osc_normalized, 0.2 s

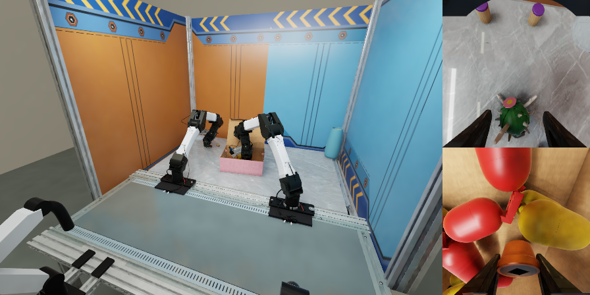R 340 -19 35, 18 -15 -97, 98 14 16, 50. L 517 360 35, 13 46 -88, 99 1 16, 72. Camera -828 -270 634, 86 33 -39, 36 -93 0

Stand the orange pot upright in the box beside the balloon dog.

[0.003, 0.002, -0.016, 0.000, 0.005, 0.000, 0.86, -0.001, 0.000, -0.003, 0.000, 0.000, 0.000, -0.53]
